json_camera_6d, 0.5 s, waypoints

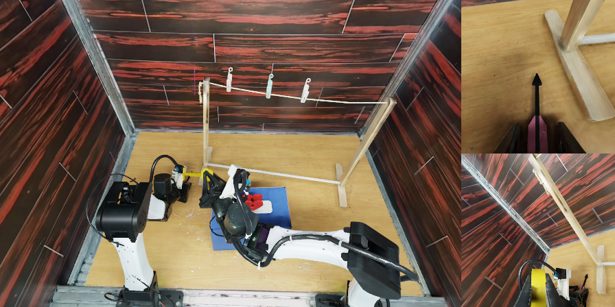R -62 61 693, -41 -76 50, 65 14 74, 13. L -193 129 1024, 27 -26 93, 95 23 -21, 41. Camera 893, 0 -63 -78
{"right": {"position": [-0.062, 0.061, 0.693], "rotation": [0.637, -0.631, -0.443, 0.653, 0.136, 0.745], "gripper": 0.013}, "left": {"position": [-0.193, 0.129, 1.024], "rotation": [0.163, -0.936, -0.311, 0.950, 0.234, -0.206], "gripper": 0.041}}

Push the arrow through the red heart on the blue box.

{"right": {"position": [-0.062, 0.061, 0.693], "rotation": [0.637, -0.630, -0.444, 0.653, 0.136, 0.745], "gripper": 0.005}, "left": {"position": [-0.193, 0.129, 1.025], "rotation": [0.164, -0.936, -0.313, 0.952, 0.233, -0.200], "gripper": 0.022}}
